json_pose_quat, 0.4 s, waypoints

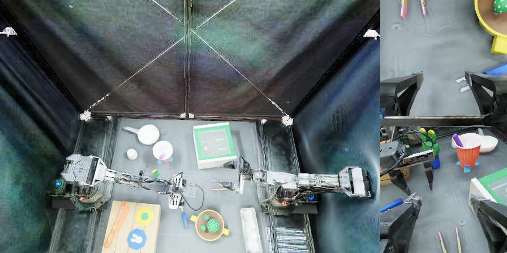R 49 -154 185, 15 93 -35, 97 -20 -13, 65. L -18 -2 52, 0 -49 -87, -99 10 -6, 66. Camera -210 -10 1220, 43 -1 -90, 2 -100 2
{"right": {"position": [0.049, -0.154, 0.185], "rotation": [0.400, -0.659, -0.489, -0.408], "gripper": 0.065}, "left": {"position": [-0.018, -0.002, 0.052], "rotation": [0.166, 0.646, -0.721, 0.188], "gripper": 0.066}}

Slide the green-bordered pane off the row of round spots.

{"right": {"position": [0.069, -0.140, 0.188], "rotation": [0.387, -0.713, -0.450, -0.373], "gripper": 0.058}, "left": {"position": [-0.001, 0.015, 0.107], "rotation": [0.158, 0.669, -0.702, 0.185]}}
